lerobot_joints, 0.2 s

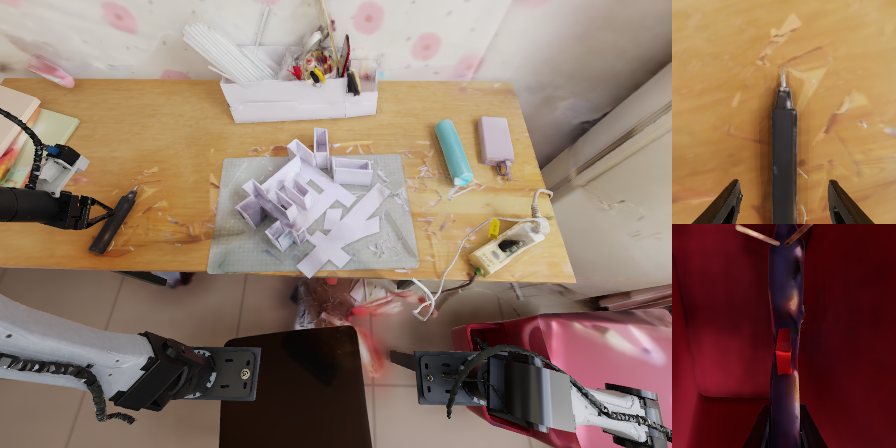R joints -102 205 86 51 -2 -116, -53 -525 278, -4 -37 -93, 25 -90 35, 21. L joints 51 112 78 -46 23 62, 302 515 792, 41 -11 -91, -23 -97 2, 63. Camera 56 -1 1291, 40 1 -92, 2 -100 -1
{"right_j1.pos": -102.3, "right_j2.pos": 204.9, "right_j3.pos": 85.6, "right_j4.pos": 51.2, "right_j5.pos": -1.8, "right_j6.pos": -116.1, "right_grip.pos": 23, "left_j1.pos": 50.6, "left_j2.pos": 111.5, "left_j3.pos": 78.1, "left_j4.pos": -46.0, "left_j5.pos": 22.7, "left_j6.pos": 61.7, "left_grip.pos": 67}

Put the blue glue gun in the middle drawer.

{"right_j1.pos": -101.6, "right_j2.pos": 206.3, "right_j3.pos": 86.4, "right_j4.pos": 51.0, "right_j5.pos": -1.5, "right_j6.pos": -115.1, "right_grip.pos": 0, "left_j1.pos": 50.6, "left_j2.pos": 111.5, "left_j3.pos": 78.1, "left_j4.pos": -46.0, "left_j5.pos": 22.7, "left_j6.pos": 61.7, "left_grip.pos": 68}
